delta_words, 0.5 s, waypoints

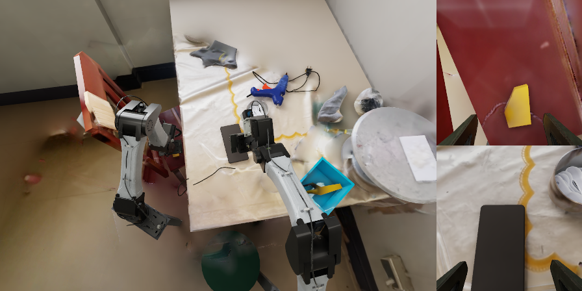R 95 733 339, -26 78 57, 96 13 27, 92. L -245 1014 404, -6 95 31, 99 2 15, 72. Camera 801, 0 92 38, 100 0 0

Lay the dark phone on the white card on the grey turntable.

R up 1 near 1 tipaway 0 L right 5 up 4 away 5 tipaway 1 tipright 1 close 1
